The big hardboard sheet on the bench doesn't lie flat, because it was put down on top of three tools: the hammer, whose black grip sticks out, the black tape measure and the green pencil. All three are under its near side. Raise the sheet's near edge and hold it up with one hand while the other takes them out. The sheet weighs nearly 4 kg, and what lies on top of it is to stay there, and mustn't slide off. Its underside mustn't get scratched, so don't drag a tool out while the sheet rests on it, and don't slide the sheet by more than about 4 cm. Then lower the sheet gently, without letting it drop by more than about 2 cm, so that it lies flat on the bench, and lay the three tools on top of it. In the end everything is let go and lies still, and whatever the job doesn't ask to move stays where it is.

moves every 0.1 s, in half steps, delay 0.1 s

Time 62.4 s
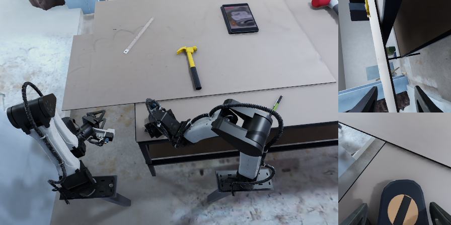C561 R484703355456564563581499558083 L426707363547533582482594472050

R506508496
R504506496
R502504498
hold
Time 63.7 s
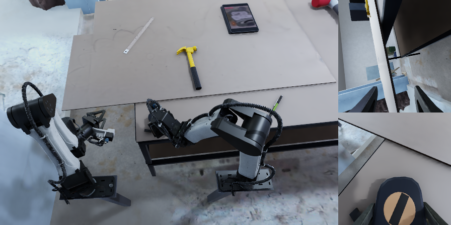C561 R485704355456565562581499559061 L426707363547533582482594472050

R498452504
R494442536
R489434567
R480440615
R472452646506500506490
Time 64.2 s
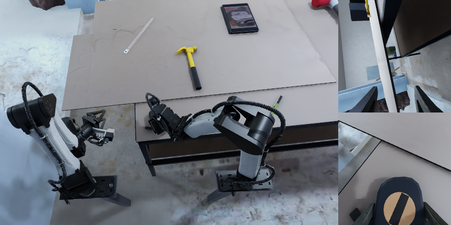C561 R485701360458568560581499558061 L426707363547533582482594472050

R464474656506496504490
R468492652504494500490
R466490646502492498490
R462478648504492500490
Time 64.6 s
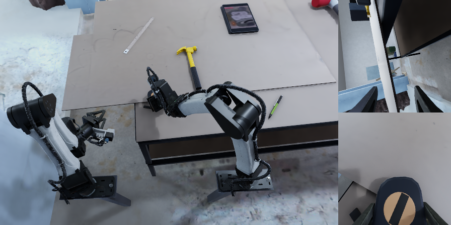C561 R483701386459568561583500556061 L426707363547533582482594472050

R462476626506492502490
R471482602506492502490
R481492553502492500490
R483496523502492500490
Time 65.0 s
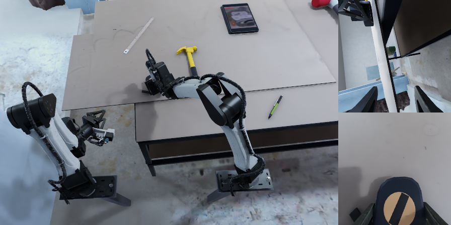C561 R479702406458567562583499556061 L426707363547533582482594472050

R486490507502494502490
R486494507
R486496507
R486498507
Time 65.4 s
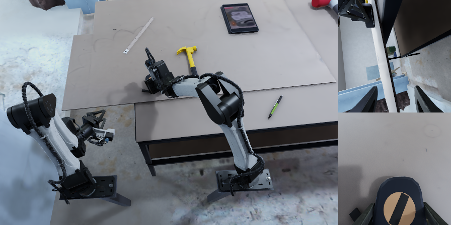C561 R479702407458567561582499557061 L426707363547533582482594472050

R486498507502496502533
R486498507502496502533
R488496507502498502528
R488490509
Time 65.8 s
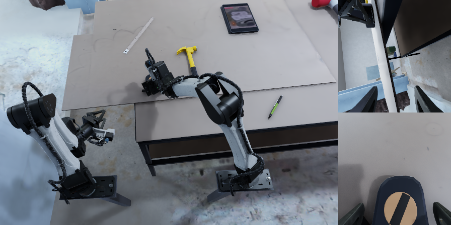C561 R479703407458567561582499558092 L426707363547533582482594472050

R488488509
R488488509
R492492506
R496496502
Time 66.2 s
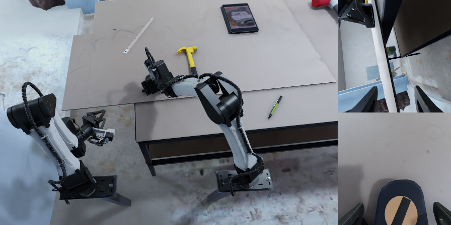C561 R478702408457566561581499558093 L426707363547533582482594472050

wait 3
R506474494
R511446485
R539424474500506500500
R566404463500512500500
R612406452500524500494
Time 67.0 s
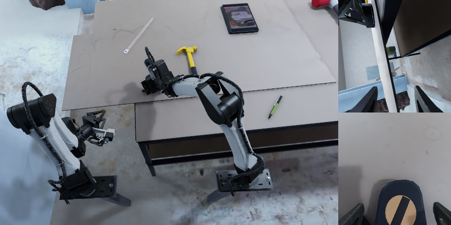C561 R479700406457566561581499558093 L426707363547533582482594472050

R646420454500536502494
R674452457500548500492
R682474462500554500495
R678480463504556502493
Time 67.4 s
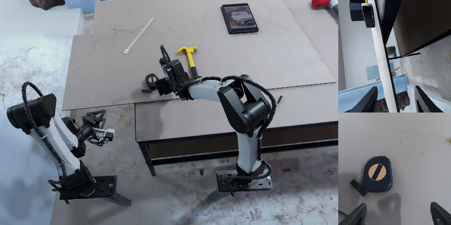C561 R499692398466568565588499547084 L426707363547533582482594472050

R670476463506556504495
R670472465510556505492
R671472467512556505494
R672478465512558503493
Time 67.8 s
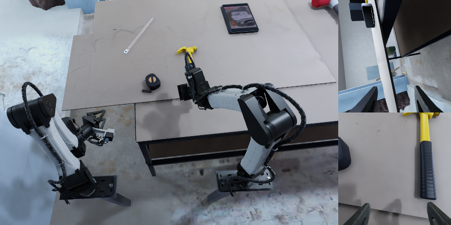C561 R525693391484569570597498524075 L426707363547533582482594472050

R670484463510558503495
R670488459510556501493
R670488455510556501495
R670490453508554502492
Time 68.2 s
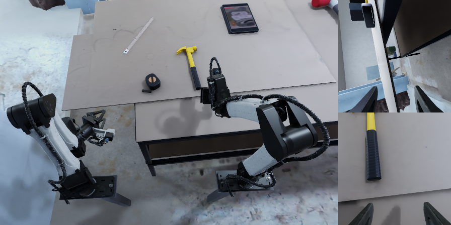C561 R551694386503568573600498498066 L426707363547533582482594472050

R668490451508554500494
R666494449508552500493
R661498446508550500495
R659500446506548498493
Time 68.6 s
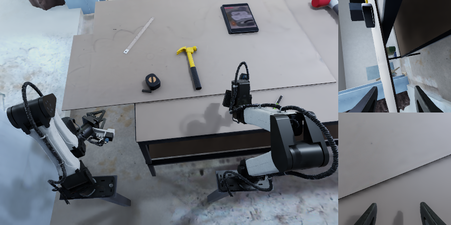C561 R578695379523568570595498470057 L426707363547533582482594472050

R653502446506544498495
R646508450506536498494
R638516451506530498500
R608522460504516500500
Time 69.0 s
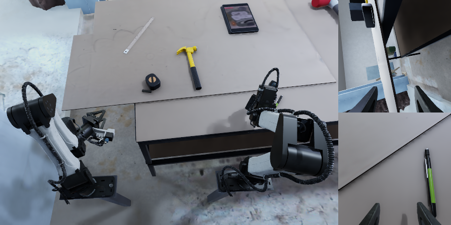C561 R606696372542566562584499445049 L426707363547533582482594472050

R578528468502504500500
R535518482
R508506492502492498500
R492500494502494498500
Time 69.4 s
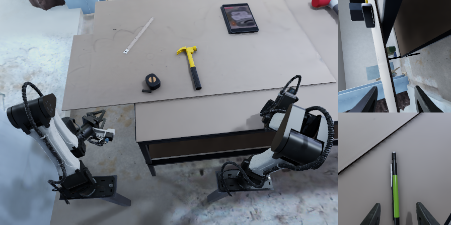C561 R621700367547566559579499438048 L426707363547533582482594472050

R490502493
R489504491
R489506489
R491504490
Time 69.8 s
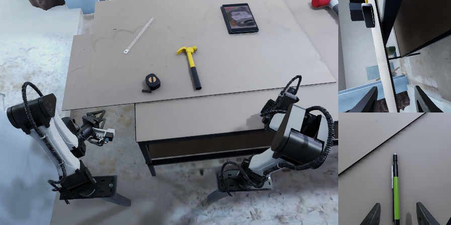C561 R620700367546565560580499440048 L426707363547533582482594472050

R494498496
R498492500
R500492502
R502492500
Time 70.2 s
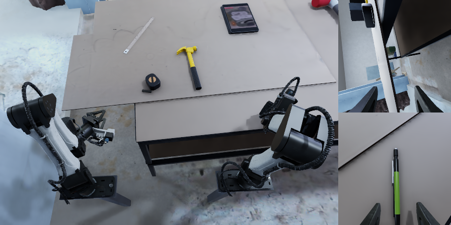C561 R619701366546566559580498440048 L426707363547533582482594472050

R502492500
R500496500
hold
hold
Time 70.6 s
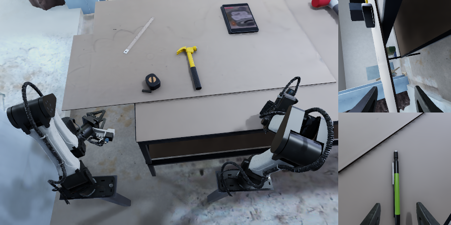C561 R620700367546565560580499440048 L426707363547533582482594472050

hold
R509516514
R518530529
R520536531
R520528531
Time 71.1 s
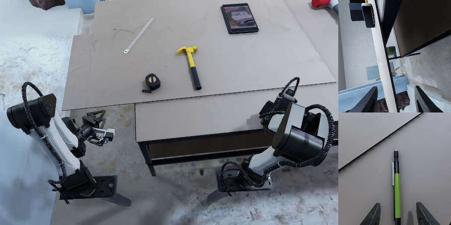C561 R620703367546566559580498440048 L426707363547533582482594472050

R520506529
R519502527506498498500
R515508521504498498485
R513514517502498500485
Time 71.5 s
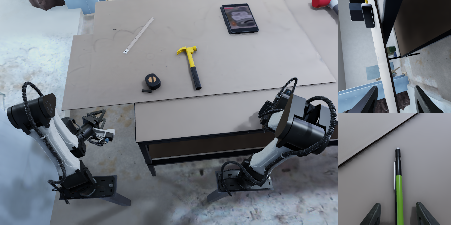C561 R621706370545566560581499441045 L426707363547533582482594472050

R513512513502500500493
R513506511
R513504509
R512504507
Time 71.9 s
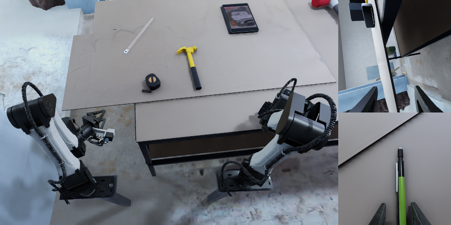C561 R621707371544565561581499442034 L426707363547533582482594472050

R512506507
R510508505
R510506505
R506500506
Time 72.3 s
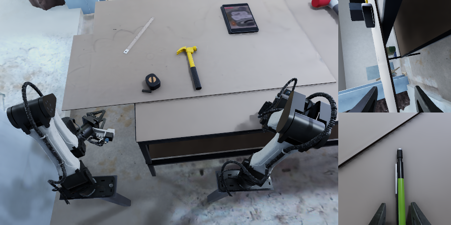C561 R621708371545566561581499441034 L426707363547533582482594472050

R504500504
hold
hold
hold
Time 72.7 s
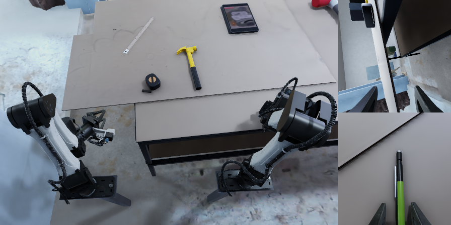C561 R622708372545565561581499441034 L426707363547533582482594472050

hold
R500500500500500500466
R500500500500500500466
R500500500500500500487
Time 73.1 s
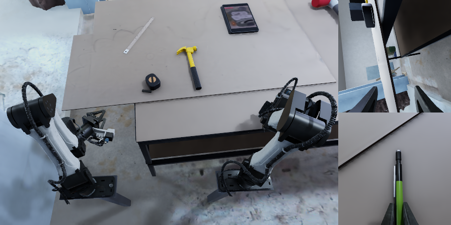C561 R622708372545565561581499441011 L426707363547533582482594472050

R500500500500500500492
R500500500500500500492
R500500500500500500492
R498482506
R499464512
R491462559
R481466599
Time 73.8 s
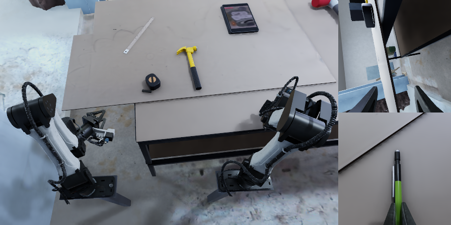C561 R623706374545565561581499441009 L426707363547533582482594472050

R473480636
R469510638490506505492
R472532626484512507492
R476532621484514505492
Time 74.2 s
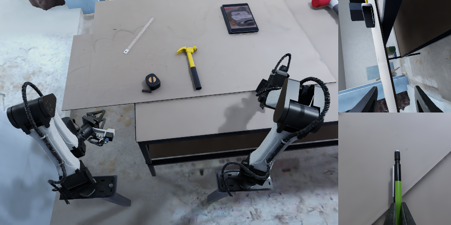C561 R619699400543560567584501446009 L426707363547533582482594472050

R480528613484514505492
R481528603484512503492
R489534555484512503491
R493542512482510503491
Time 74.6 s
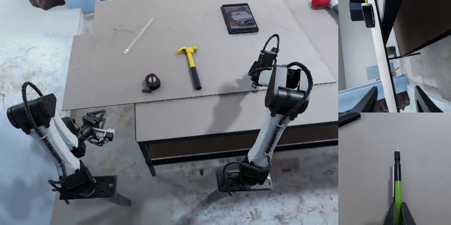C561 R616699425543560567583502445009 L426707363547533582482594472050

R497546478482510503491
R499540476484510501491
R499532482488508501491
R499530482490508501491
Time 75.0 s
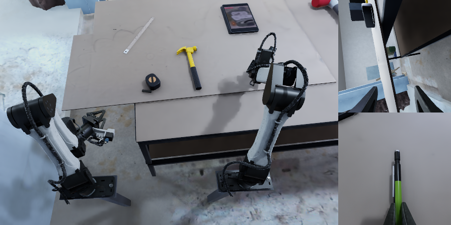C561 R616702426543563565583501444009 L426707363547533582482594472050

R497526484490508501538
R497524484490508501538
R497522486492506500527
R497522486492506500500
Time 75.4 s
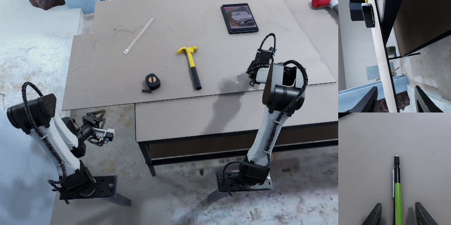C561 R616703426544563564582501443045 L426707363547533582482594472050

R495522486492506500500
R495520486492506500500
R495516488492504500500
R496510492494502500500
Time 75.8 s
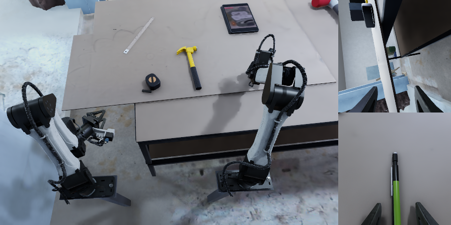C561 R616705425545564562581500442046 L426707363547533582482594472050

R500506494
hold
hold
hold
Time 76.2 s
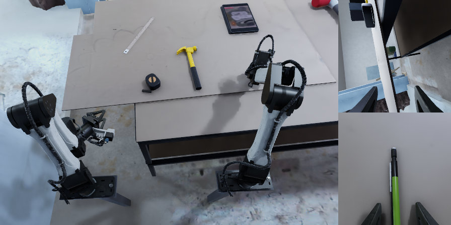C561 R615706424545566560581498441046 L426707363547533582482594472050

R493470490
R485444481
R485412451
R486380427
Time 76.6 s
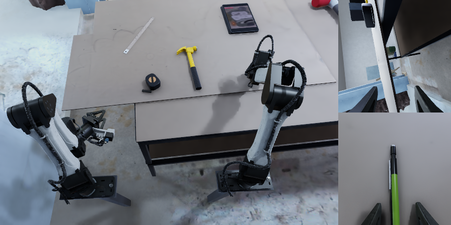C561 R615706422545567559581497441046 L426707363547533582482594472050

R496364418508500500500
R502364426510500499500
R501412448
R504458464
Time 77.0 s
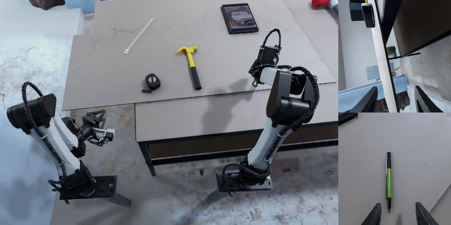C561 R612687413546565561581499441046 L426707363547533582482594472050

R503490476
R501498478
R501492484
R501488486
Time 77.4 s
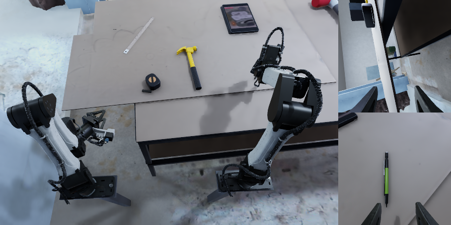C561 R613686410546566560580498440046 L426707363547533582482594472050

R502484492
R500478498
R498480502
R498490502
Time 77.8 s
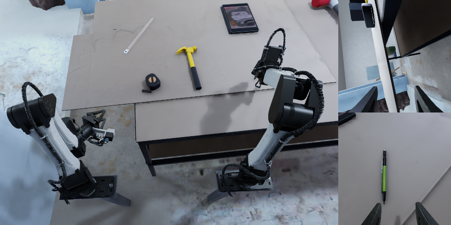C561 R613685409545566560580499441046 L426707363547533582482594472050

hold
hold
hold
hold
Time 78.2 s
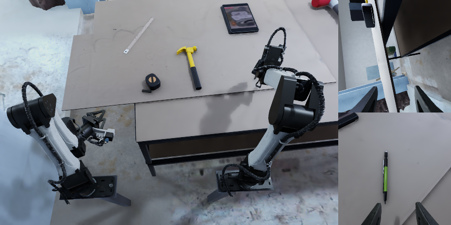C561 R613684409544566561581499441046 L426707363547533582482594472050

hold
hold
hold
hold
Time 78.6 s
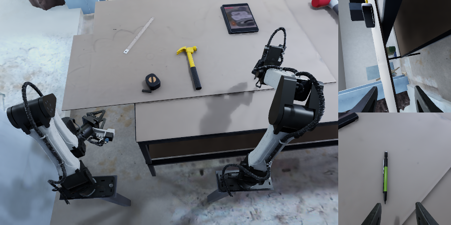C561 R613684409544566561581499441046 L426707363547533582482594472050

hold
hold
hold
hold
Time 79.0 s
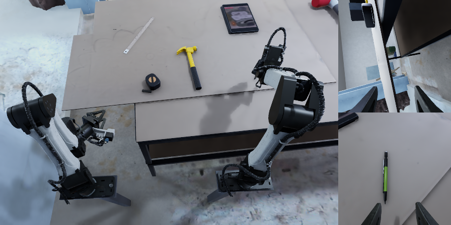C561 R613684409544566561581499441046 L426707363547533582482594472050

hold
hold
hold
hold
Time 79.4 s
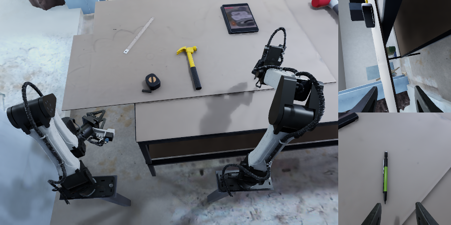C561 R613684409544566561581499441046 L426707363547533582482594472050

done
